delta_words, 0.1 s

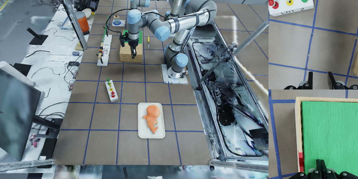R 12 860 1285, -1 98 -21, -5 -21 -98, 0. L 11 678 682, -1 100 0, -18 0 98, 28. Camera 1014, 3 87 48, 100 -3 0

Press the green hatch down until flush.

R down 5 near 2 tipaway 0 open 1 L right 0
